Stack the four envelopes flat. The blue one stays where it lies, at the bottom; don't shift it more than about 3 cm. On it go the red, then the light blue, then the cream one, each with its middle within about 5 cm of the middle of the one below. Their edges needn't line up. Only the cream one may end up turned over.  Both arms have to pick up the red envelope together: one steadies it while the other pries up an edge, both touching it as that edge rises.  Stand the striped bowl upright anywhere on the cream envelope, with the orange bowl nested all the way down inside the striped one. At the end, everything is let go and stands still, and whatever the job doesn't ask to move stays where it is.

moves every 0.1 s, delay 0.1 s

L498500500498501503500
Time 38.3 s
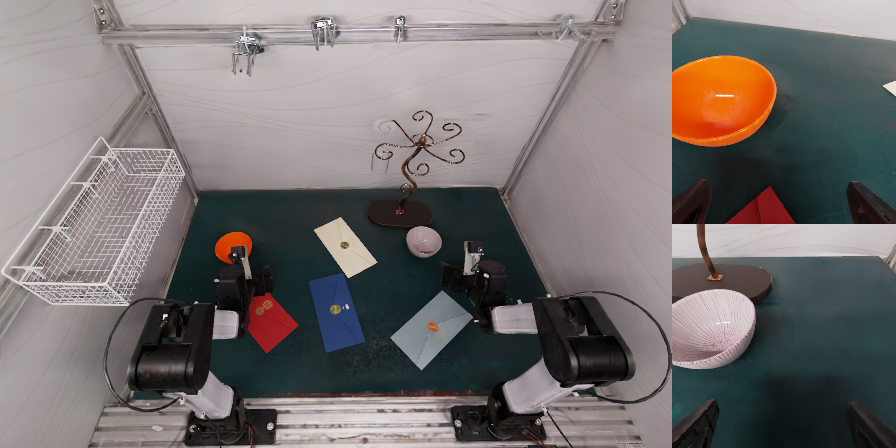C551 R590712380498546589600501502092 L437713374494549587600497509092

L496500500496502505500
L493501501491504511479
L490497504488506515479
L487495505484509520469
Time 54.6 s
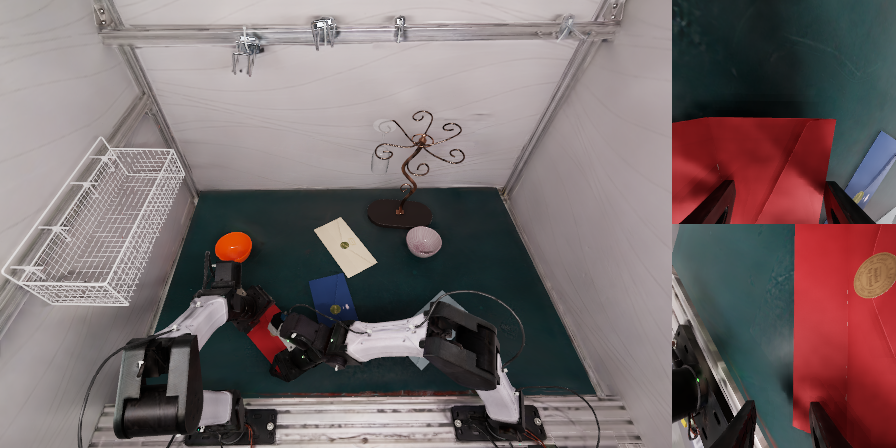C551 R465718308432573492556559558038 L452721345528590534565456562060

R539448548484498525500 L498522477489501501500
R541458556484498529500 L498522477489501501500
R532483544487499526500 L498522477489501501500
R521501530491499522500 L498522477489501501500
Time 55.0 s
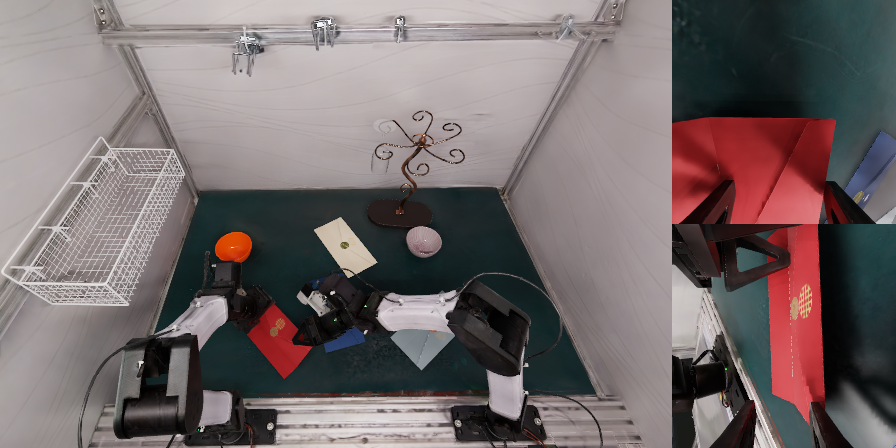C551 R481712327419557484547578542038 L452721345528590534565456562059

R506510511495500513500 L498522477489501501500
R495513499497500507500 L498522477489501501500
R485503489499500505500 L497522477489501501500
R477493483501500505500 L498522477489501501500
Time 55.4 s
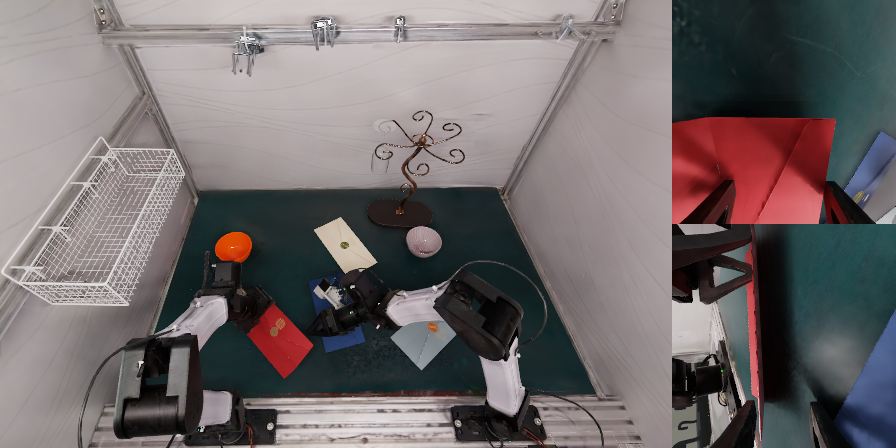C551 R483720329416552482544583536038 L452721345528590534565456562059

R475490480501500504500 L498522477489501501500
R475492480501500503500 L498522477489500501500
R480493487501501503494 L497522478489500501500
R482491495502502503494 L498523477489500501500
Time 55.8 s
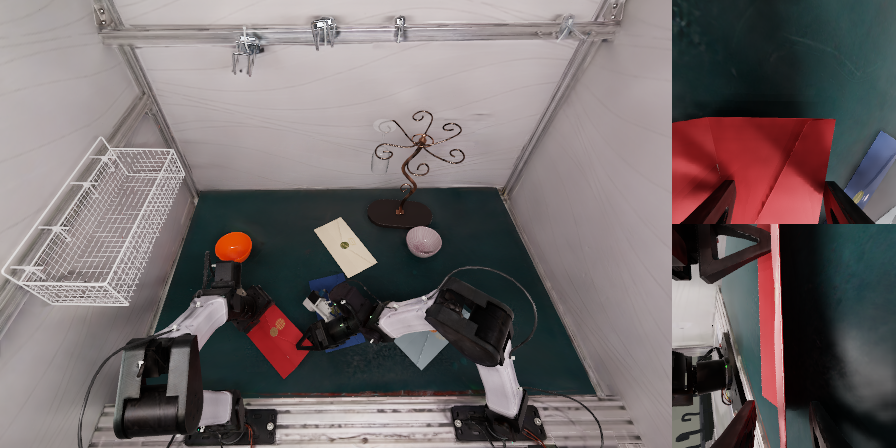C551 R477720319417551479542583537035 L452721345528590534565456561059

R486490501502502504482 L498522477489500501500
R489490504503502504485 L498522478489500501500
R493493508503502504475 L497523477489500501500
R496496510503502504482 L497522477489500501500
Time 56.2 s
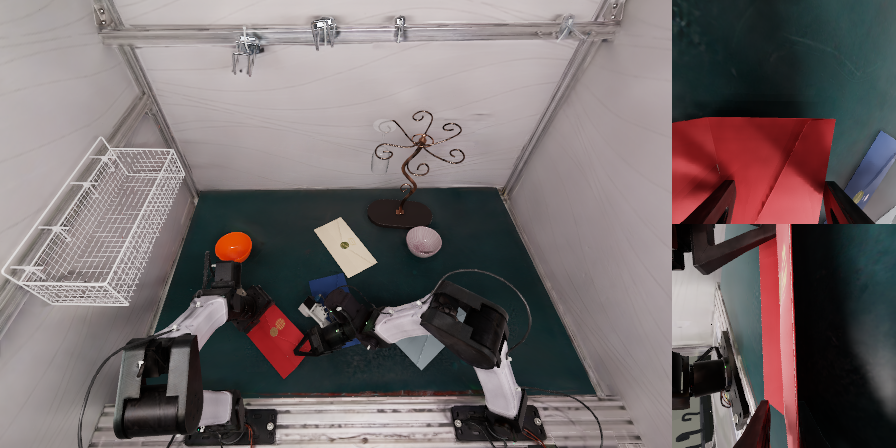C551 R476722318417552480543583536005 L452721345528590534566456561059

R496493509502501504495 L497517482491500501514
R496494509502502503500 L496513486492499502500
R497495509502502502500 L495506482490499504506
R498496508501503501500 L494500478487498505500
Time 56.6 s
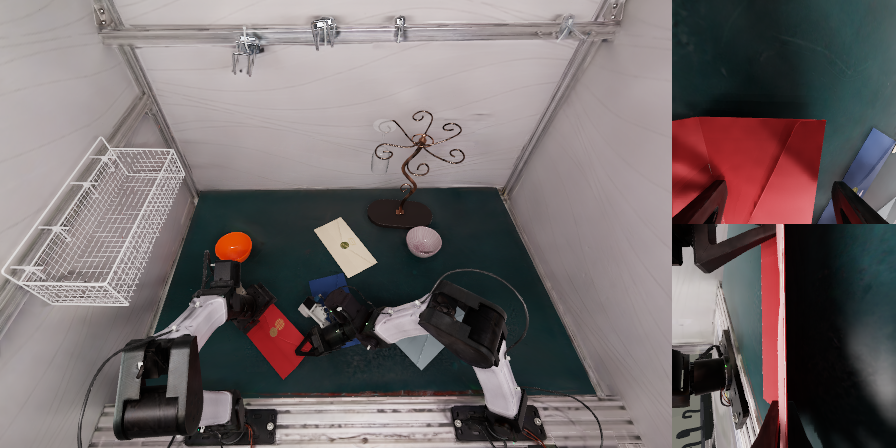C551 R475721317416550478540584537003 L452720344529590533565456562071

R500492508500503499498 L491481479486499507504
R501487508500503498498 L488463482486500508505
R504476509500503498498 L483448491487501510500
R506465509499502497498 L479441499489502511500
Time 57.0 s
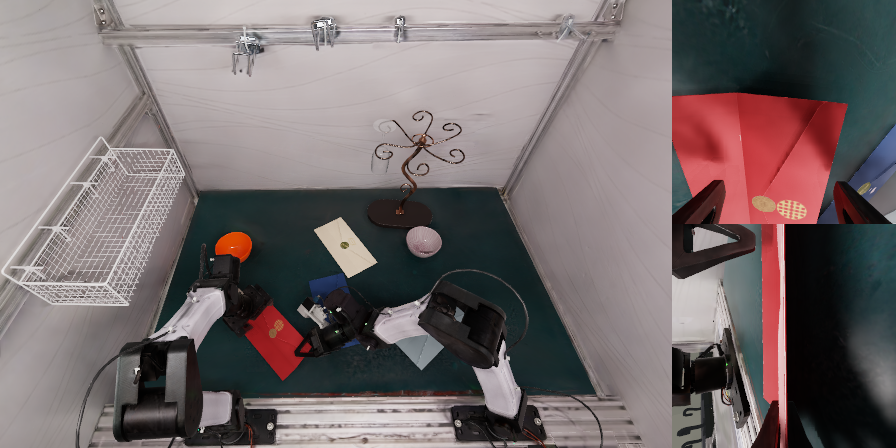C551 R475721317416550477540584537003 L449712340523595521566469568073

R508454512500502499498 L478447506491502511500
R509448516 L478459507491502510500
R507452518502503502498 L482475507493501508500
R504454517504502505498 L486482509496501506500
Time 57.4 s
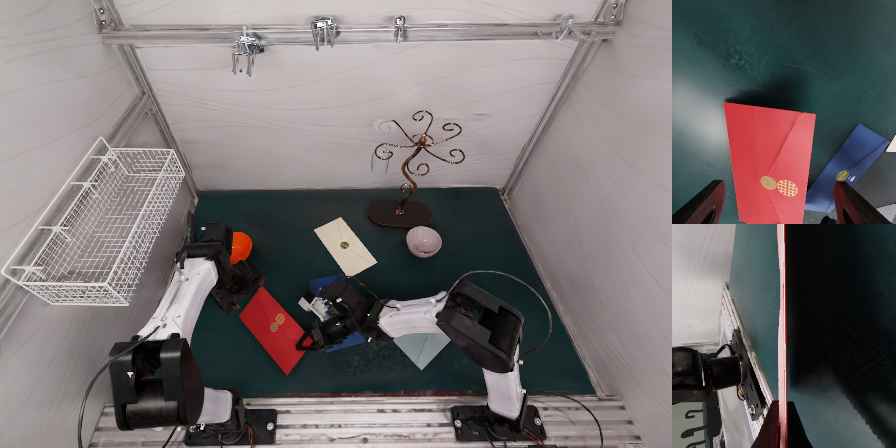C551 R477712319418552478543583535003 L443697346514598517570478568073

R501463512504501505498 L492489506498501503500
R500470509504500505498 L494493505
R498472508504500505498 L495495503
R498473508504500506498 L496496504
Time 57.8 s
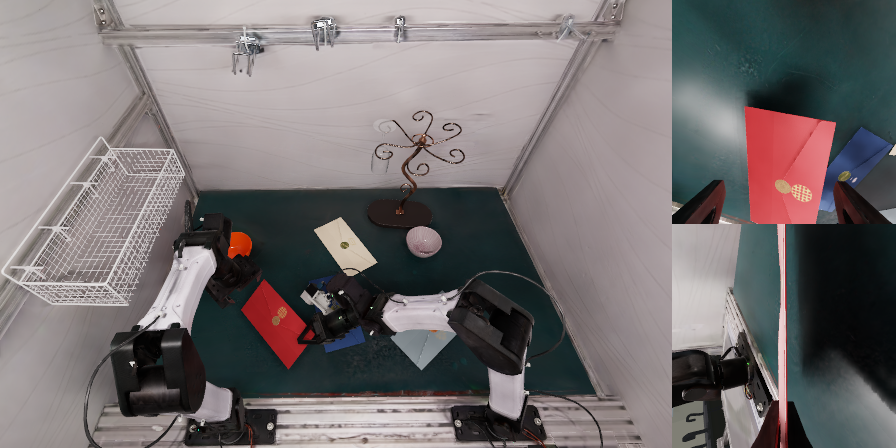C551 R478710320418553479544583535003 L442695346512598514570482569073

R497472509504500506498 L496495506
R497471509504500506498 L496495507
R497473508504500506498 L497496506
R498481504503500505498 L498498504
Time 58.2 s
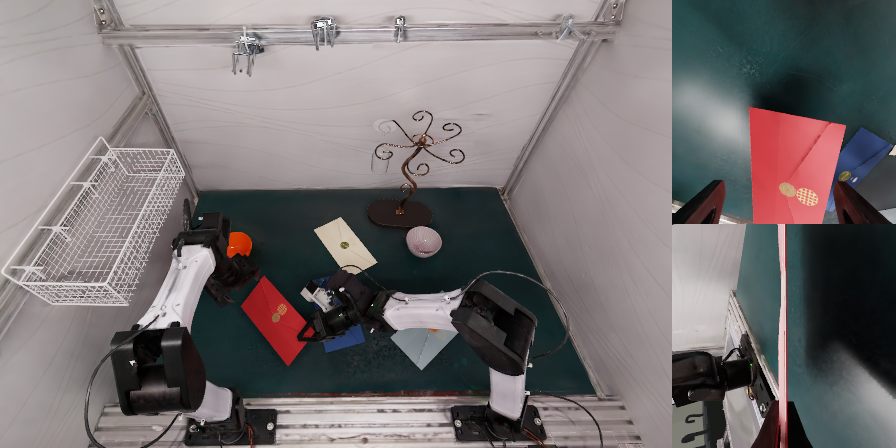C551 R477704323416551481542583537003 L441694347511598514571482568073

R500493500 L499499502
R500502499
R500504499
R500504499
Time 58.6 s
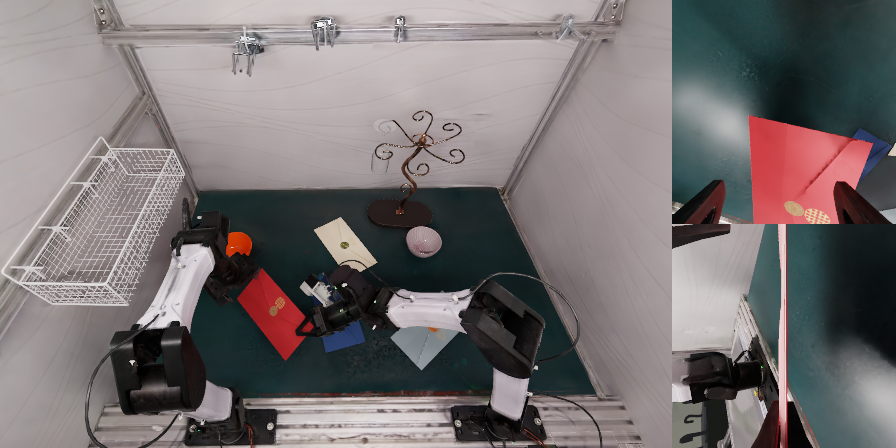C551 R477701323415549481540584538003 L441694347511598515571482568073

R500504500
R500504500
R501504499
R501505499
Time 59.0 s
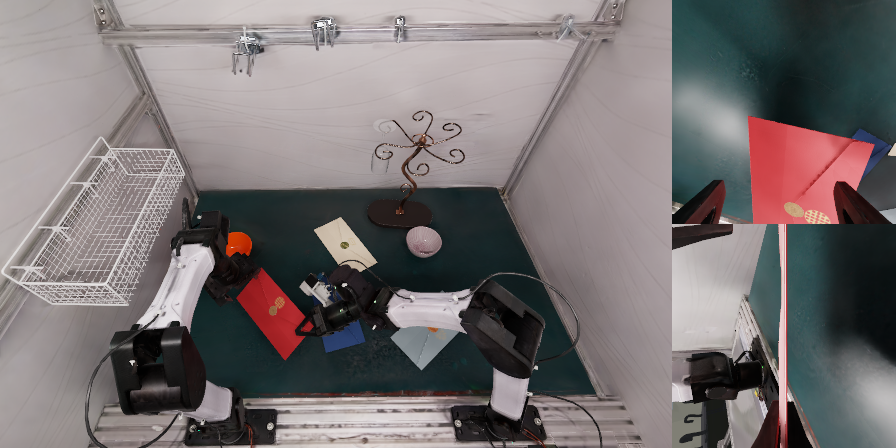C551 R477701323414548481539584538003 L441694347511598515571482568073

R501505499
R501505499
R501505499
R501505499
R501504499
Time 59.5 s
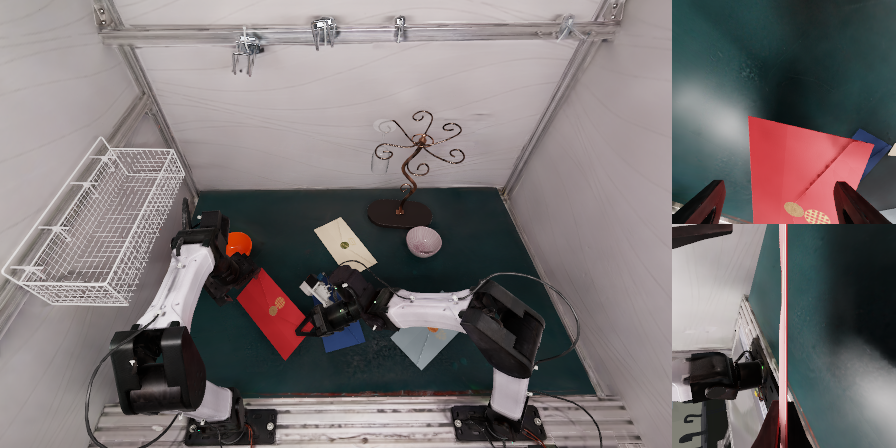C551 R477702323414548481539584538003 L441694347511598515571482568073

R500503500
R500502500
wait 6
R506501502 L509499499501503499500
R512501504500502500498 L519498498502506498500
R525501508500504500498 L536495496503513494494
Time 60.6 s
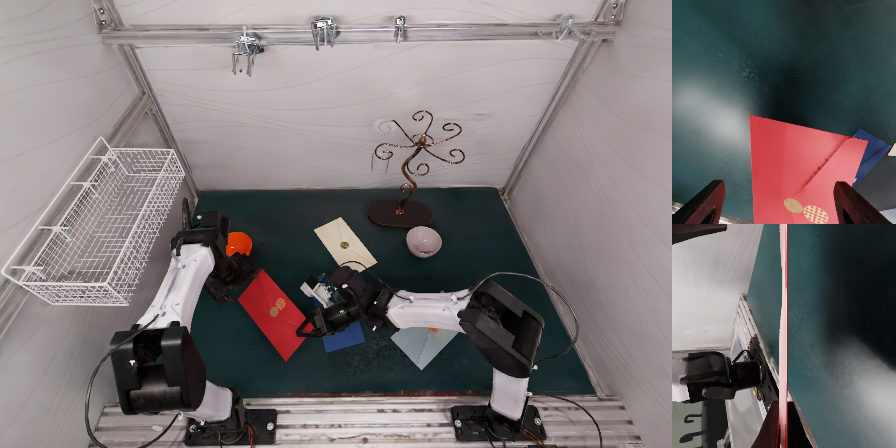C551 R478703323415549481540584537003 L442694347511598515572482567073

R535497511501506500498 L552491493504519491494
R544488515502508503498 L566487490505525488490
R547480517504509505498 L574483488507529485493
R549481518505509505498 L578484488507532483490
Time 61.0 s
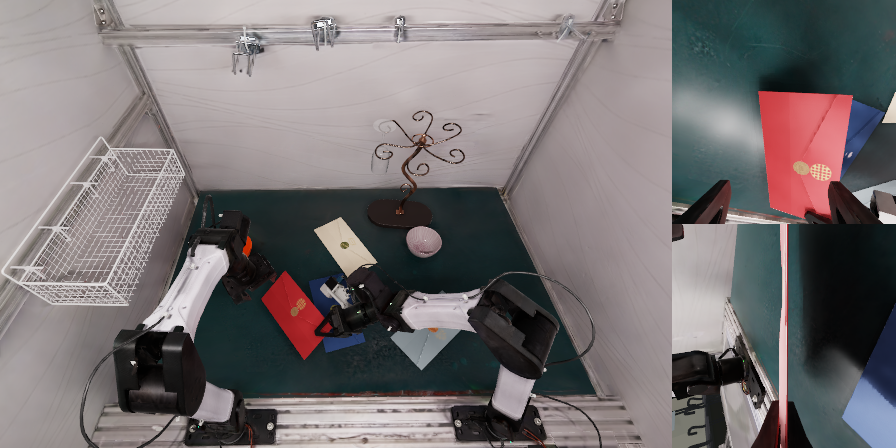C551 R493707327416552488547583530003 L459692346522597513583475550062

R549486518505509505498 L579485489507533482493
R543493514505508504498 L571489492507531482500
R537498511505506503498 L564495494506528483500
R525499507505504503498 L549503497504522486500
